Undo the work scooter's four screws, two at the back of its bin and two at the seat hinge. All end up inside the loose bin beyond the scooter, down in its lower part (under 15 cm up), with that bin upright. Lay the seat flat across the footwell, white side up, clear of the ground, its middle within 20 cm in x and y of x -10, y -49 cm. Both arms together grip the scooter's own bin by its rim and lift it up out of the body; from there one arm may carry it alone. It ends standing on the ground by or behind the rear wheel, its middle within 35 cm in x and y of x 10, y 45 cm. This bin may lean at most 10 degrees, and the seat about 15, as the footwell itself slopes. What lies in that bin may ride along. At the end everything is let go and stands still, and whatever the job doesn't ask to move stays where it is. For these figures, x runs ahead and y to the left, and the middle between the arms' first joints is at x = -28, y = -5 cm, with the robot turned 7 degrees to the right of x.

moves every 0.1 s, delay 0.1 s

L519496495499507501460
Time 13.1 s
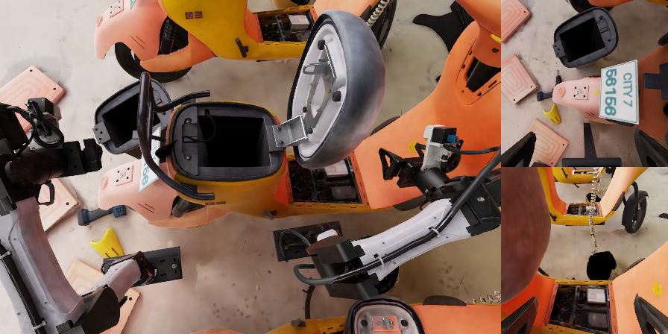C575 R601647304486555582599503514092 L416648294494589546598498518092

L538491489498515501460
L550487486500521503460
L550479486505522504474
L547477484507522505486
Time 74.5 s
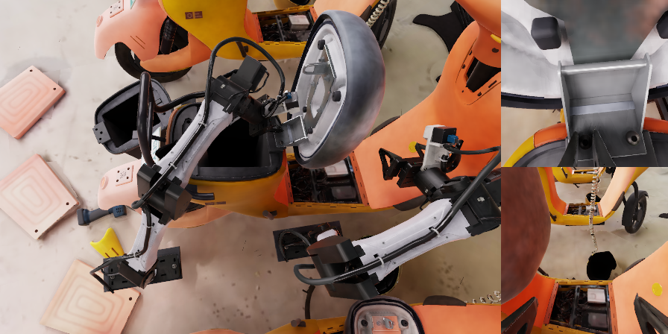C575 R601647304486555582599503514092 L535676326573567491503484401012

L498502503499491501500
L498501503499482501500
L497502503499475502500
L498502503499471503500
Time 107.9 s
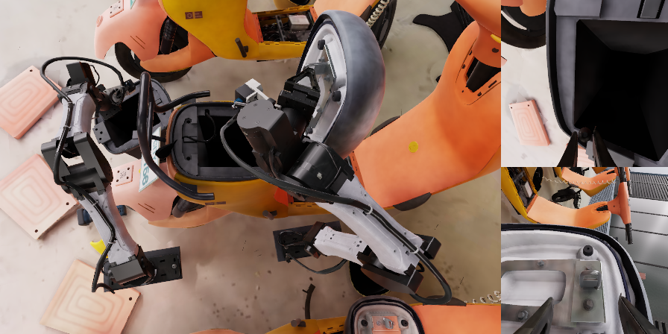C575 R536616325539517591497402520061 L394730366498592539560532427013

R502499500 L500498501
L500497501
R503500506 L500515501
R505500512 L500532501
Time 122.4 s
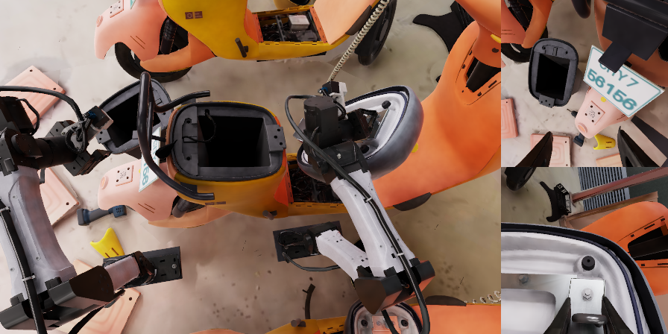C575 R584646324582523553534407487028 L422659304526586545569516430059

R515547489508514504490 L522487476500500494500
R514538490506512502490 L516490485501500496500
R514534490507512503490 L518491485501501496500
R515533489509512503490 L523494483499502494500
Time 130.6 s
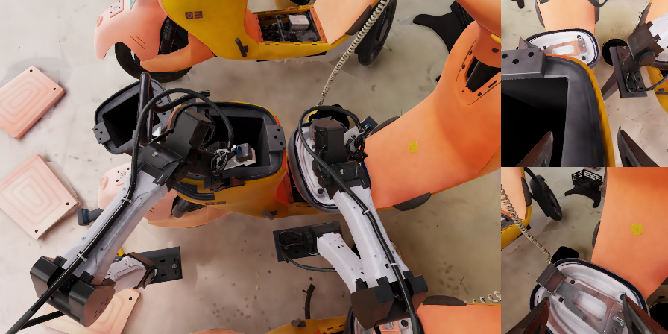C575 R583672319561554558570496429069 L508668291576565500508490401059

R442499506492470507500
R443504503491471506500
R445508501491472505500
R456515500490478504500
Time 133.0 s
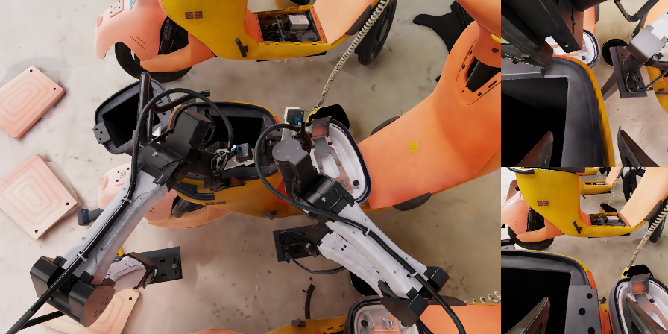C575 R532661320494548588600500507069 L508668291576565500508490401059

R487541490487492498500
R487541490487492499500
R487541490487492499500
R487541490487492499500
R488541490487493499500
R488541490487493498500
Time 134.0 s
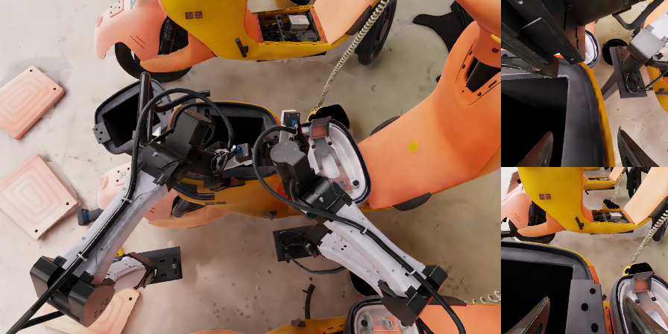C575 R531664319492550586600499509069 L508668291576565500508490401059

R490530493490494500500
R490529493490494500500
R491529493490495500500
R491528493490495500500
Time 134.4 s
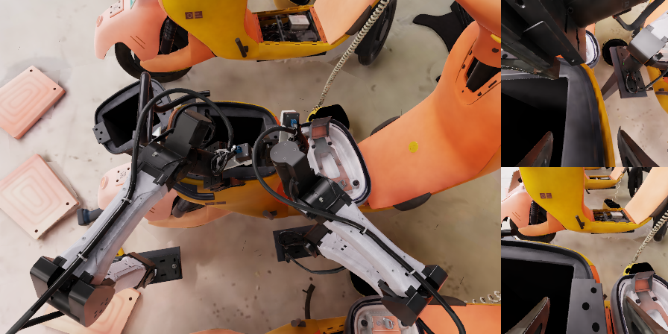C575 R531664319492550586600500510069 L508668291576565500508490401059

R491528493491495500500
R491528493491495500500
R491528493490495499500
R491528493490495500500
R491528493491495500500
R491528493491495500500
R491528493490495500500
R491528493491495500500
R491527493491495500500
R491527493491495500500
R491533492489495500500 L501502500
R490539491488494500500 L502504501499500500500
R490544489487493500500 L503506501498501501500
R489546489486493500500 L505509501497501501500
R489545489486493500500 L505509501497501501500
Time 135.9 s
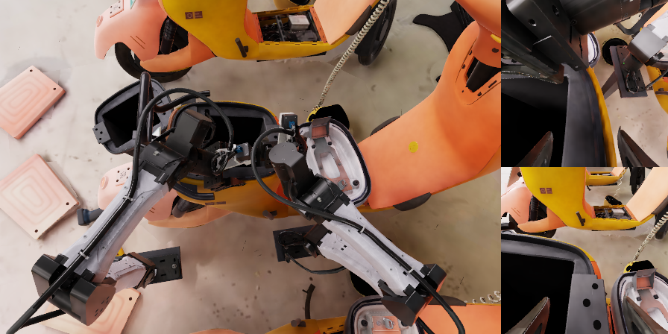C575 R531668319491553585599499511069 L508669291576565499509489401059

R490544489486494500500 L505508500
R491544489487494500500 L504508500498501501500
R492542489489495501500 L504508501498501501500
R493541489489496501500 L504509501497501501500
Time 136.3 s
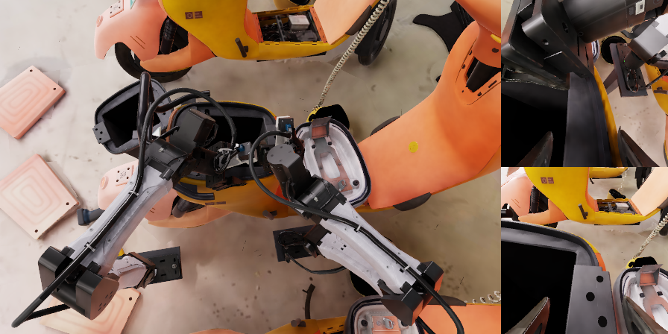C575 R530673318489555583599499514069 L508672292575566497508486401059

R494540488489496501500 L504509501
R493538488490496501500 L503507500498501501500
R493538488490496501500 L503506499
R493534489490496501500 L503504499
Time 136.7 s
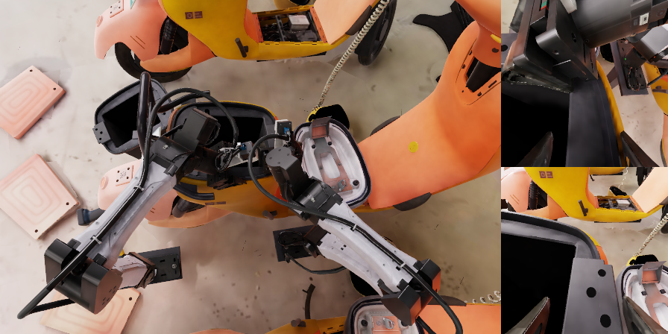C575 R530678317489556582599498514069 L509674292574567495508484402059

R494533489490496501500 L503505499499501501500
R494536488490496501500 L503507500
R495537487490496501500 L503507500498501501500
R495538487489496499500 L502509499
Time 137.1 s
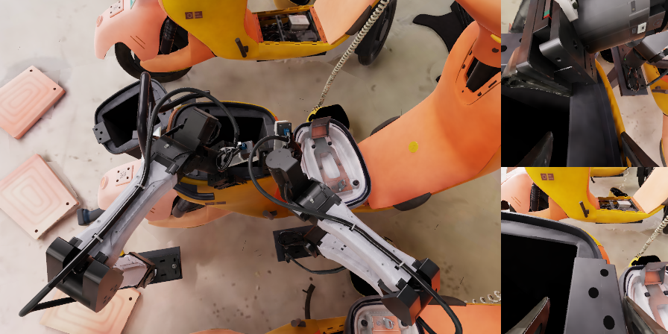C575 R529678318488554583599500514069 L509674293574567495508483402059

R495538487488496498500 L502511499497500502500
R495537487488495498500 L501511499498500502500
R495537487488495498500 L501511499498500503500
R495537487488495498500 L500511499498500503500
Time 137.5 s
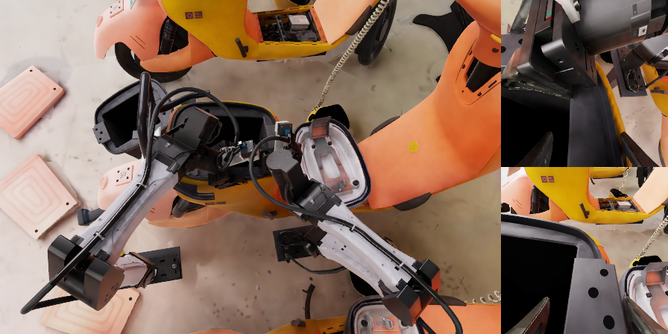C575 R529678318488554583599501513069 L510675293575566494508483402059

R495537487488495498500 L500510499498500503500
R495538487488495498500 L500510499499500503500
R495537487488495498500 L499510499499500503500
R496535487489495497500 L499510499499500503500
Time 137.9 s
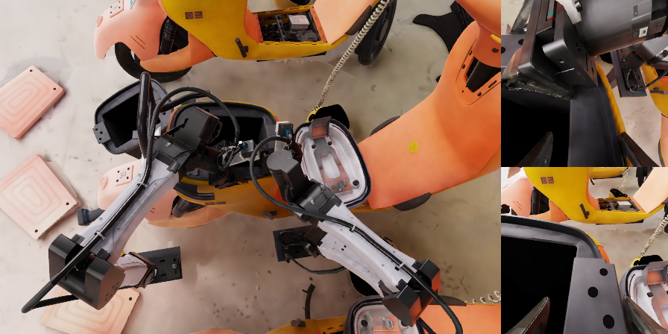C575 R530678317488553584599503512069 L510675293575566494507482402059

R496534487489495496500 L499510499499500503500
R496534487489495496500 L499510499499500503500
R495533487489494496500 L499510499499500503500
R495533487489494496500 L499510499499500503500
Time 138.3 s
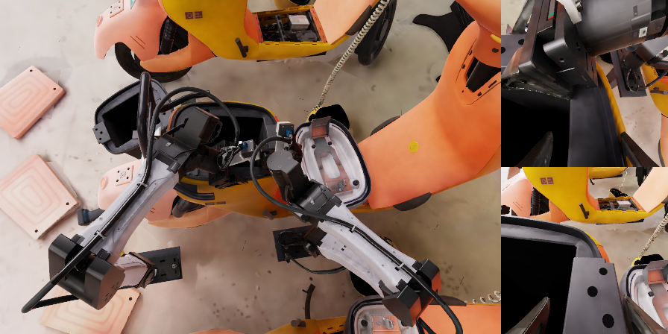C575 R530678317488553584599504512069 L510675293575566494507482402059

R495533487489494496500 L499510499499500503500
R495533487489494496460 L499510498499500503460
R494533487489494496460 L500509497499500503460
R496533488489495495460 L498509500500499503460
R493533487488493496463 L498509500500499503460
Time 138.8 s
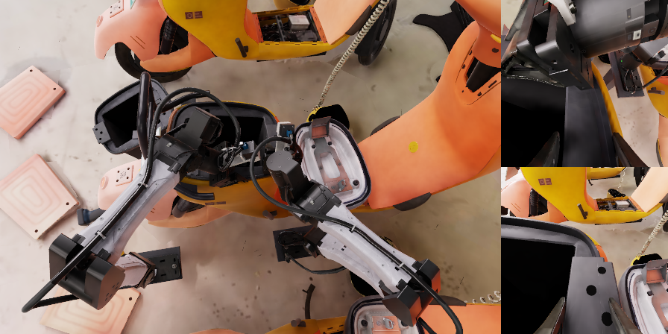C575 R530678317489553584599504511038 L510675292575566492506481402046

R493533487488493496463 L498509499500499503460
R493533487489493496463 L498509499500499503490
R493533487489493496490 L498509499500499503490
R493533487488493496490 L498510499500499503490
R493533487488493496490 L498509499500499503490
R493533487489493496490 L498509499500499503490
R493533487489493496490 L498509500500499503490
R493533487488493496490 L498509499500499503490
R495522492492495498490 L501500500500500500490
R497510497496498500490 L503491501501501497490
R497504498496498500490 L504481501502501496490
R495500499495498500490 L506471501502502494490
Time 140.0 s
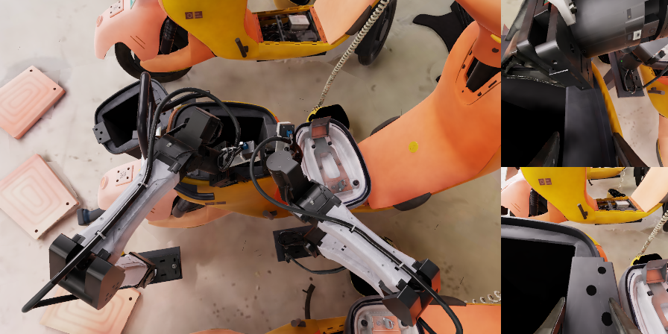C575 R530678317489553584599504510038 L510674292575566492506481402046

R495492500496498500490 L508459501503503492490
R495485501497497501490 L509449500504503490490
R495477502499497501490 L510444500506503489490
R494471503501497502490 L510440501507503489490
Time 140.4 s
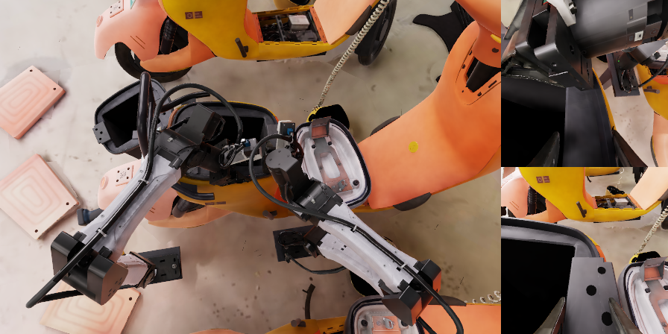C575 R530676317490555583600503509038 L511672292573567490506479403046

R496465503502497503490 L511437501508504490490
R497461502503497504490 L512435500509504490490
R498455500505497505490 L514433498511505491490
R497450498507497506490 L514432496512505493490
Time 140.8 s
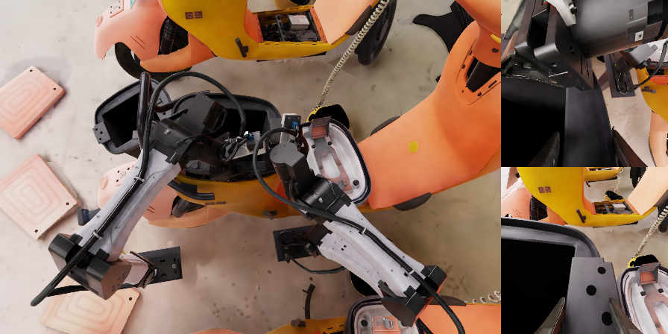C575 R531666318491553584600505508038 L511662293572569490505481402046

R499442494510497507490 L514429492515505494490
R501438491512498507490 L514428489516505495490
R500434485515498507490 L511423481520505494490
R499433481516497506490 L507420474523504494490
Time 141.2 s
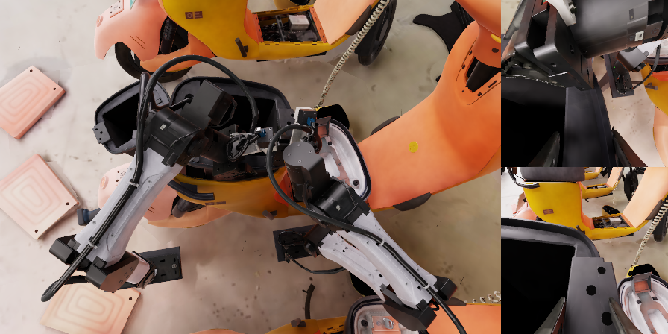C575 R534651317491544589599509506038 L514648292568573495503491400046

R492437478515496502490 L503422468522503491490
R484442477512495498490 L498424465520502489490
R477441475511493495490 L492428463518500486490
R474439473511492493490 L491430463517499484490
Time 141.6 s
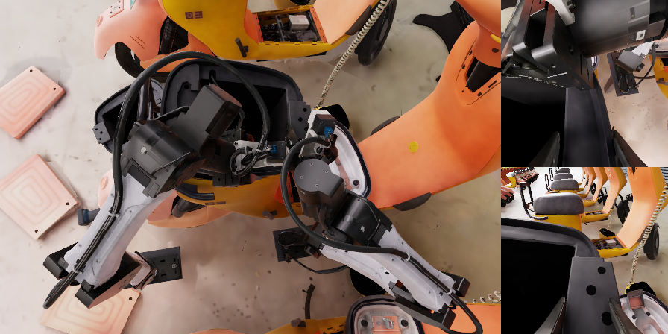C575 R535631310493528596600508505038 L514633285566575507501509400046

R471436476512491491490 L488432466517498482490
R470434479513490491490 L489433471517498481490
R470437484513490490490 L489435478517498480490
R470440488512490489490 L490436483517497480490
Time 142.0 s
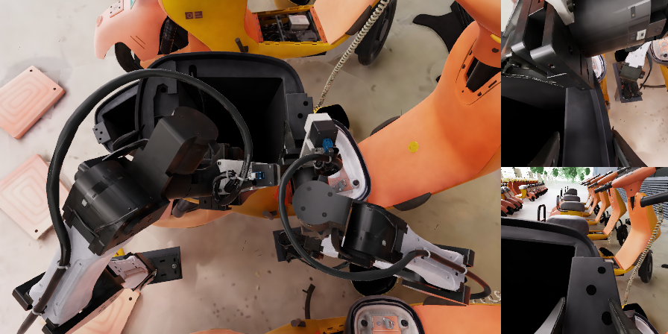C575 R529608301490513599599495511038 L509616276573564523508525404046

R471441494512490489490 L491438489517497480490
R472442499513490489490 L491439495518497481490
R472444503514489489490 L492441501519497482490
R471445505514489490490 L492442504519496483490
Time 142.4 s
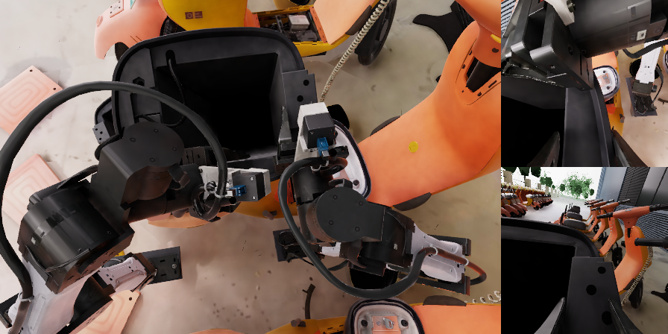C575 R524589301487500599597480513038 L508603276580549534516537409046

R472463504510489493490 L493455502515497486490
R474480502505489497490 L492466498511498490490
R476492500502489500490 L492475496507499493490
R476495500501490501490 L492477495507499493490
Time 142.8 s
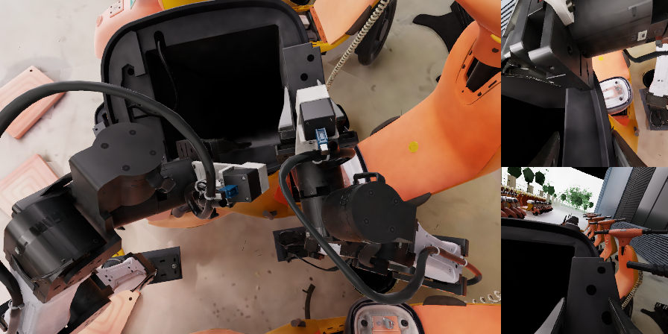C575 R523581302486494599595472512038 L508598278582542539521542412046

R477496500501489502490 L492477495507499493490
R477496500501489502490 L492477495507499493490
R477496500501489502490 L492477495506500494490
R477496499501490502490 L492477494506500494490
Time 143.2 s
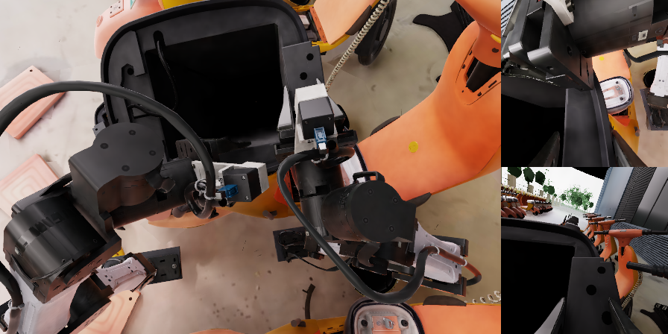C575 R523581302486494599595472512038 L508598278582542540521542412046

R477496499501490502490 L493477494507500493490
R478497499501490501490 L493477494507500493490
R479497500501490502490 L493478494506500493490
R479497500501490502490 L493478494506500493490
R478497499501490501490 L493477494507500493490
R478497499501490502490 L493478494507500493490
R478497499501490502490 L493478494507500493490
R478497500501490502490 L493478494506500493490
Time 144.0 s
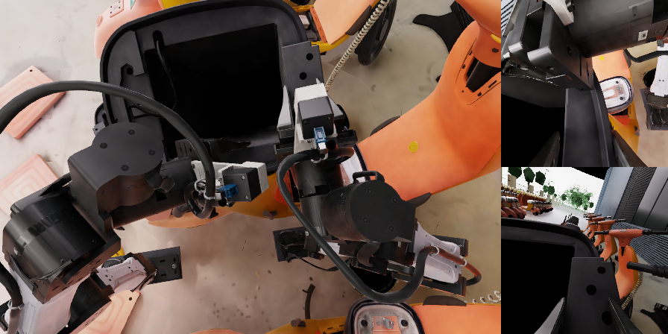C575 R523581302486494599595472512038 L508598278582542540521542412046

R478497500501490502490 L493478494506500493490
R478497499501490502490 L493477494506500493490
R478497499501490502490 L493477494507500493490
R478497499501490502490 L493477494507500493490
R479497500501490502490 L493478494507500493490
R479497500501490502490 L493478494506500493490
R478497499501490502535 L492475493507500493490
R478497499501490502535 L492473492508500492490
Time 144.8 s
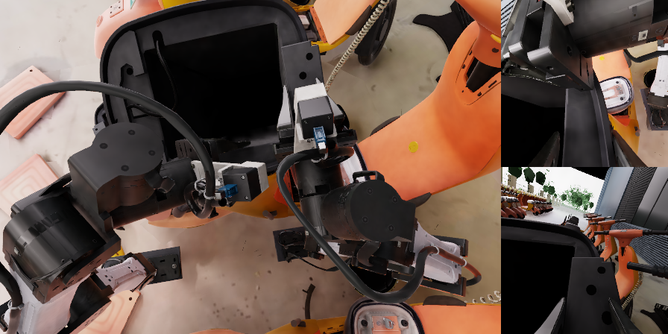C575 R523580302485494599595472512040 L508598278582542540521542412046

R479487493503490502528 L491470491509501491490
R484479487505492501500 L489463489514502491490
R490470481507493501500 L488460488517502491490
R495469480508495499500 L487460489518502492490
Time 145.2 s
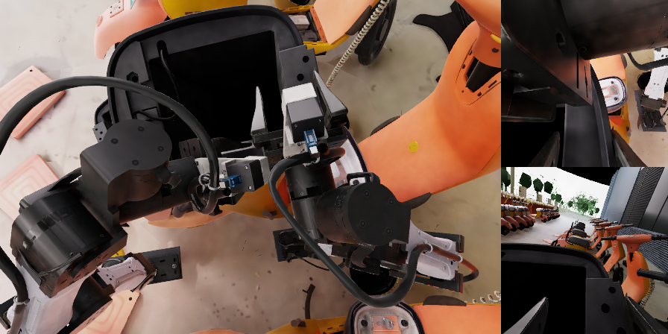C575 R517576300479490597595476518071 L509599279582544538523535409046

R507467487507500499500 L487461490518502492490
R518461491507502502500 L485466492517500494490
R536458498507506506500 L485470496516499495490
R547465504505511503500 L486470496517499495490
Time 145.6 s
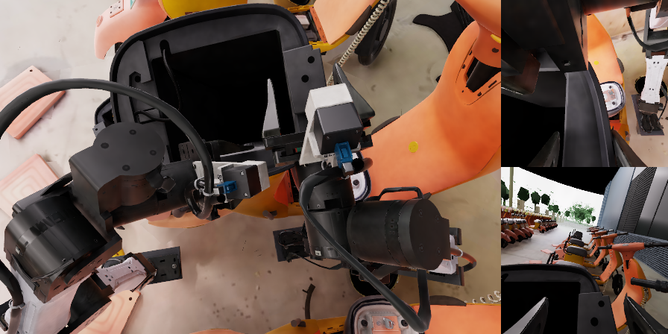C575 R523563296483481597598484514071 L509598277584542536522535409046

R552477511504516499500 L486468496517499495490
R557484516503520499500 L486467495518499495490
R557496520501523497500 L486466495518499494490
R555506521499523495500 L485464495518500494490
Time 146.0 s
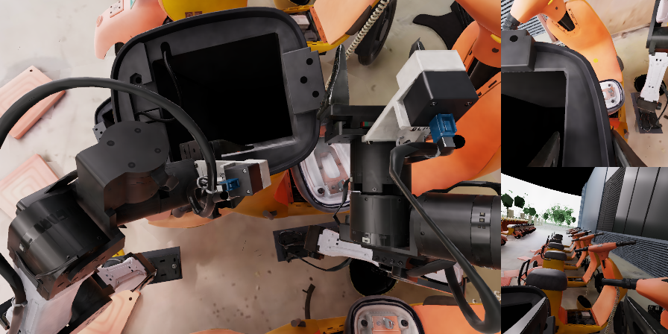C575 R541557300504479598599485493071 L509599277583543536522534408046

R549516523498522495500 L485464494518500494490
R544521524499520497500 L486463493519500493490
R536525524498516498500 L485461492519500493490
R526530526496512497500 L484460492520500492490
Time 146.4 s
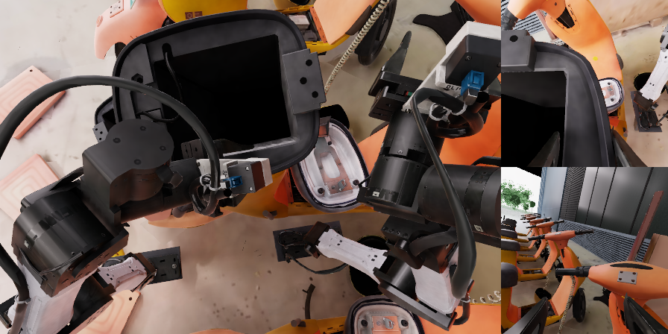C575 R565564307540482590587477457071 L510600278583544535522533408046

R520528525496508498500 L484460492519500493490
R517527525496506499500 L484461492519500493490
R512524523496503499500 L484460492519500493490
R509523522496501499500 L484460492520500492490
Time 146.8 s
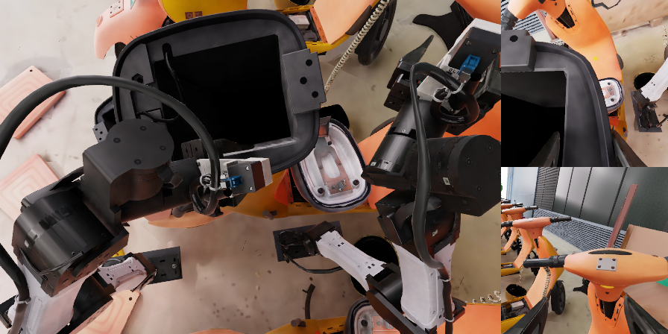C575 R576570312554485583579474444072 L510600278582544535522533408046

R505520520496499499500 L484460492520500492490
R502518519496498499500 L484460492520500492490
R497514516496497499500 L483461491519500493490
R494512514496496499500 L483461491519500493490
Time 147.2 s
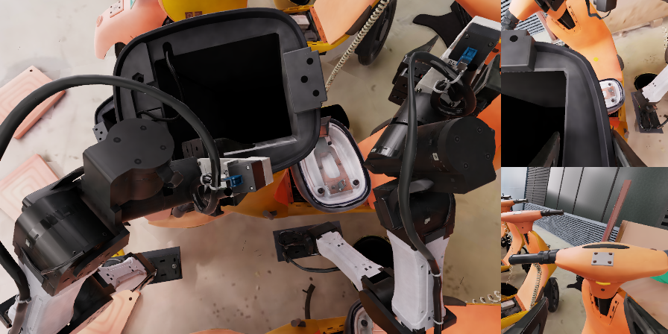C575 R579573315557486581576474441072 L510599278583544536522533408046

R492511513497496499500 L483461491519500493490
R493510512497496499500 L483461491519500493490
R493510512497496499500 L483461491519500493490
R494509511497496499500 L483461491519500493490
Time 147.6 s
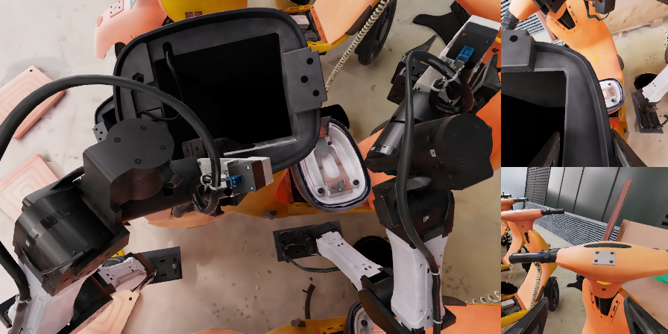C575 R579574315557486581577473442072 L510599278583543536522534408046

R494509511497496499500 L483461491519500493490
R494509511497496499500 L483462491519500493490
R494509511497496499500 L484466489517501494490
R494509510497496499500 L486474490513501496490
R494509510497496499500 L492485494508501498490
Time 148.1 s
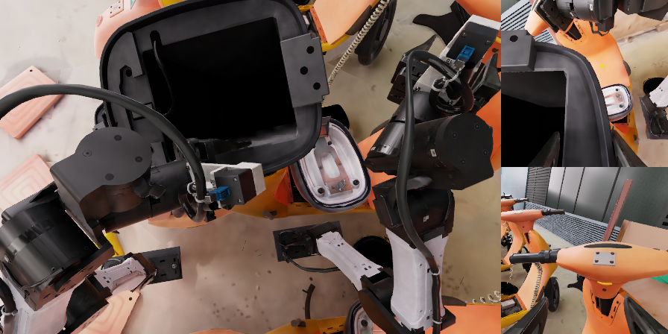C575 R579574315557486581577473442072 L508593276585535540524542412046

R494510510497497499500 L496491498506501500490
R494510510497497499500 L497493499505501500490
R494510510497497499500 L498493499505501500490
R494509510497497499500 L499493500505501500490
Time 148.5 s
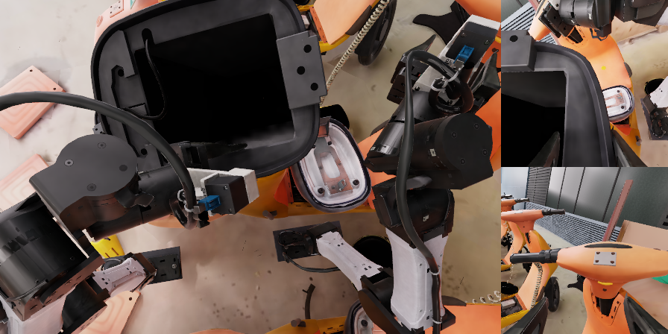C575 R579574316556486581577473442072 L506591275585534540524543413046

R494509510497497499500 L499493500505501500490
R495507508498497499500 L499494500505501500490
R495507508498497500500 L499495501505501500490
R495507508498497500500 L500496501505501500490
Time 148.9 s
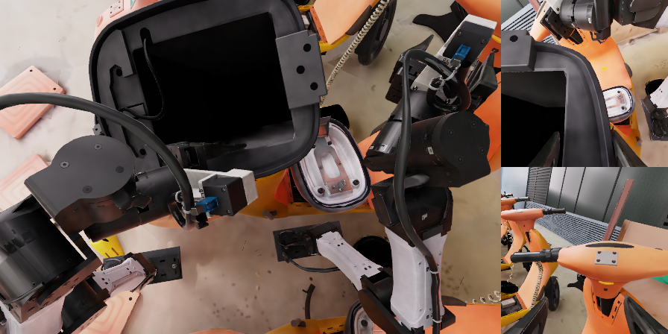C575 R579575316556487582577472443072 L506591275585533540524543413046

R495506507498497500500 L500496501505501501490
R495506507498497499500 L499496501505501501490
R496506507498497499500 L499496501505501501490
R496506507498497499500 L500496501505501500490
R496506507498497499500 L500496501505501500490
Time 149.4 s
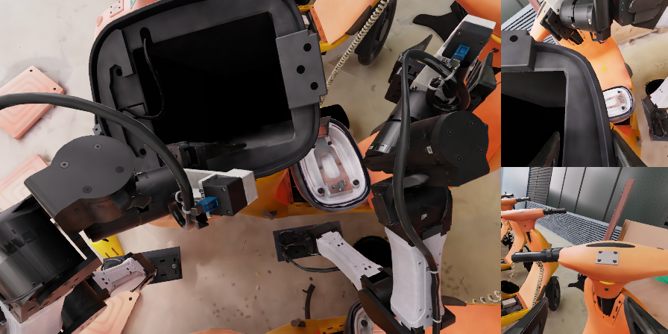C575 R579575316556487582577473443072 L506591275585533540524543413046

R496506506498498499500 L499496501505501501490
R496506506498498499500 L499497501504501501490
R496506506498498499500 L499497500504501501490
R496505506 L500495516506499502490
